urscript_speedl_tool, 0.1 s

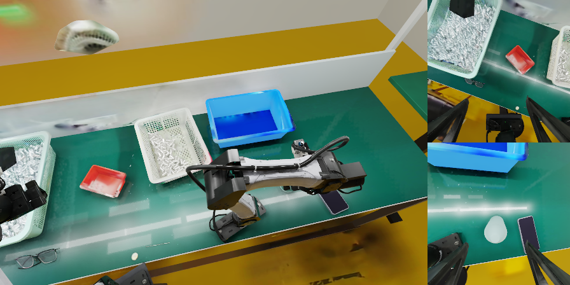R 283 679 303, 7 86 51, 98 -16 14, 91. L -474 541 160, -23 90 38, 85 -1 53, 92. Camera 851, 0 85 53, 100 0 0

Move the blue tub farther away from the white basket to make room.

speedl(in_tool([0.142, -0.090, 0.038, -0.07, -0.15, 0.60]), a=5) # right
rq_move(0) # right
speedl(in_tool([0.000, 0.000, 0.000, 0.00, 0.00, 0.00]), a=5) # left
rq_move(0) # left
